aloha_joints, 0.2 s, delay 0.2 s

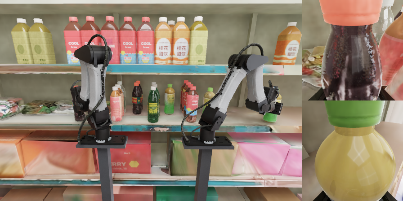R joints -67 119 49 57 -20 -4, 257 -680 95, 67 -71 -21, -73 -69 -1, 62. L joints 50 83 5 58 59 18, 271 329 104, 97 -18 -18, -19 -98 0, 62. Camera -654 8 391, 96 1 -28, 1 -100 0
[0.876, 1.456, 0.096, 1.004, 1.034, 0.307, 0.66, -1.162, 2.074, 0.855, 0.991, -0.342, -0.073, 0.67]

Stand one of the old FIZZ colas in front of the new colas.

[0.871, 1.459, 0.099, 1.039, 1.009, 0.281, 0.22, -1.109, 1.682, 0.586, 0.949, -0.257, -0.099, 0.22]
